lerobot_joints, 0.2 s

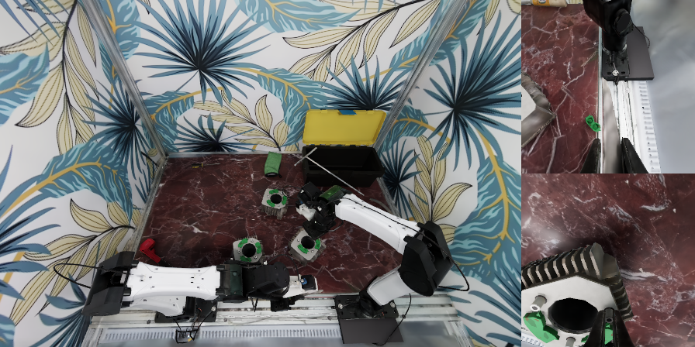R joints 36 89 68 -67 1 5, 223 -146 111, 1 0 -100, 52 -86 0, 7. L joints -85 69 43 -12 3 3, 20 -55 165, -1 -77 -63, -100 0 1, 17. Camera -102 69 880, 62 -2 -78, -2 -100 1
{"right_j1.pos": 35.8, "right_j2.pos": 89.5, "right_j3.pos": 67.7, "right_j4.pos": -66.8, "right_j5.pos": 1.1, "right_j6.pos": 4.7, "right_grip.pos": 8, "left_j1.pos": -85.2, "left_j2.pos": 69.3, "left_j3.pos": 42.6, "left_j4.pos": -12.1, "left_j5.pos": 3.2, "left_j6.pos": 3.0, "left_grip.pos": 18}

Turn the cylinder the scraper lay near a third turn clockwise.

{"right_j1.pos": 35.4, "right_j2.pos": 89.2, "right_j3.pos": 67.4, "right_j4.pos": -67.8, "right_j5.pos": 1.6, "right_j6.pos": 7.4, "right_grip.pos": 0, "left_j1.pos": -78.1, "left_j2.pos": 71.1, "left_j3.pos": 44.4, "left_j4.pos": -13.5, "left_j5.pos": 3.6, "left_j6.pos": 3.2, "left_grip.pos": 0}
